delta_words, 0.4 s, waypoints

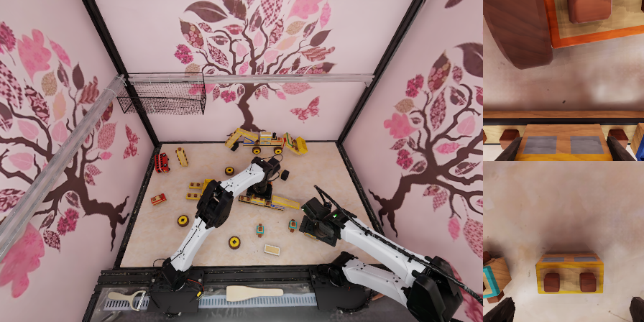R 310 821 287, 12 97 23, 89 0 -45, 90. L 82 844 460, 0 100 0, 97 0 -24, 63. Camera 887, 0 77 63, 100 0 0

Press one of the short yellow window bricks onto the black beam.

R tipaway 0 open 1 L right 1 up 4 away 1 tipright 1 close 14
